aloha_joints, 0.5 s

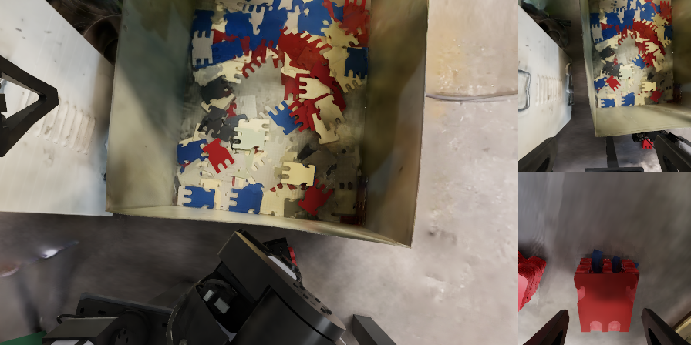R joints 61 147 46 12 1 -53, 115 3 56, 0 0 -100, 91 40 1, 71. L joints 11 78 98 -84 7 10, 278 259 591, 45 -2 -89, 0 -100 3, 92. Camera 207 4 803, 16 11 -98, 16 -98 -8
[0.198, 1.353, 1.715, -1.470, 0.128, 0.171, 1.00, 1.073, 2.573, 0.798, 0.218, 0.011, -0.918, 0.77]

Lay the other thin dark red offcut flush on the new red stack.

[0.198, 1.353, 1.715, -1.470, 0.128, 0.171, 1.00, 1.077, 2.608, 0.820, 0.226, 0.019, -0.915, 0.77]
